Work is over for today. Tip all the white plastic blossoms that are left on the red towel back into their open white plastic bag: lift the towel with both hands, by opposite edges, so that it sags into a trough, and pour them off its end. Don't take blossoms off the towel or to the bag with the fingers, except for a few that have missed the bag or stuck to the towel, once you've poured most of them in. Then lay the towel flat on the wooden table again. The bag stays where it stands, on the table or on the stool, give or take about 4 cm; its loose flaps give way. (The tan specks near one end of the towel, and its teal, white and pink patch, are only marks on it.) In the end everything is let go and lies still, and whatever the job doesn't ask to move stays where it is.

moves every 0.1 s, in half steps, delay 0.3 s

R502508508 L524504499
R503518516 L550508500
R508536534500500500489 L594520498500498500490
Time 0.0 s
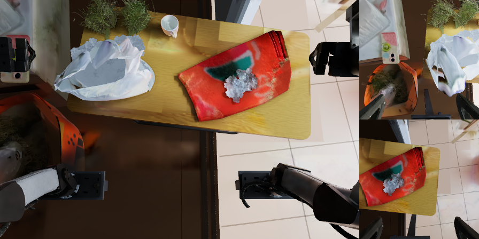C576 R588642319500588547600500499093 L412640319499589546600501500093

R512548551502498500489 L620522495502490500490
R513556565506498500487 L632524494504482500487
R515558571508496498493 L628526498506472500492
R515556575512494499489 L620532501506464500489
R517554577514492499493 L618542509506460500492
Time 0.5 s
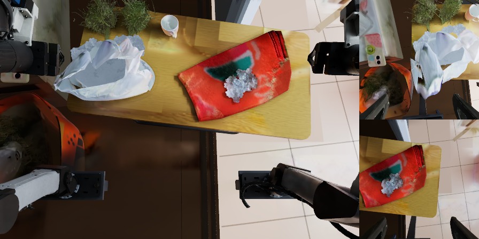C576 R589649322499589545600501499081 L431644319503590544600501492082

R516558579514492501489 L618550513504458500488
R514558579514490501492 L618554511506456500492
R514562579516488501488 L618554511508456500488
R513564577516488501492 L620548513512458499492
R513568577518488501488 L615550515514458497488
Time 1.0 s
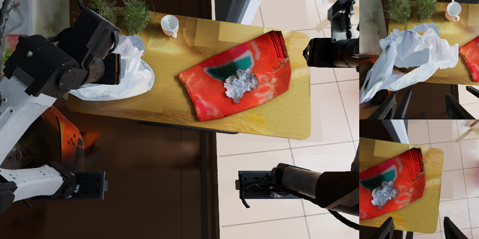C576 R592664334498589545600501502062 L464654317497590543600503501062

R512568579518486501492 L614556513512458497492
R513572577518486501492 L608570511510458498492
R513574575518486501500 L606578511510460498495
R511578567520486501500 L592594508510460500500
R509578562520486501500 L582604506510462500500
